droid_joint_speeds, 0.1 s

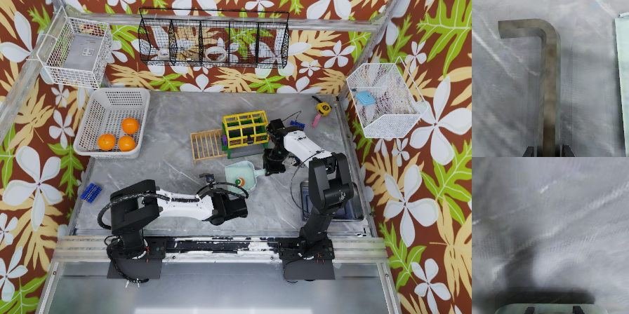R joints 16 104 72 -58 -14 98, 295 -171 56, -8 23 -97, -99 -16 5, 24. L joints -74 103 57 -41 -41 -85, 190 43 40, 64 14 -76, 19 -98 -3, 16. Camera -161 -26 981, 49 -2 -87, 0 -100 2

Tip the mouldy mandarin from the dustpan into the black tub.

[0.04, -0.13, 0.28, -0.37, 0.02, 0.04, 1.00, 0.10, -0.47, -0.55, 0.12, 0.01, 0.11, 1.00]
